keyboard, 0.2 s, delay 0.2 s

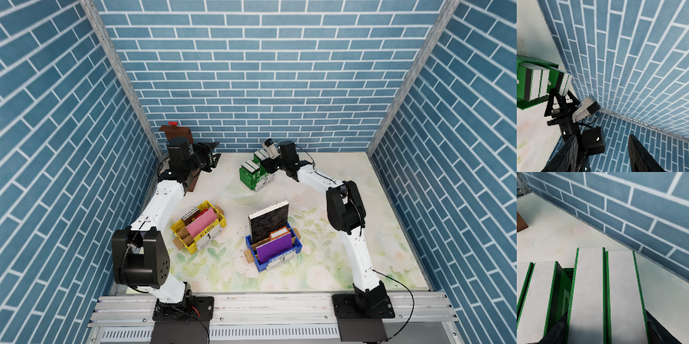R 44 762 718, -54 52 66, 76 -3 65, 52. L -152 586 607, 52 27 81, -5 -94 34, 46. Camera 895, 1 76 65, 100 -1 0

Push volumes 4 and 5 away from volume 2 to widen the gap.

R> x41
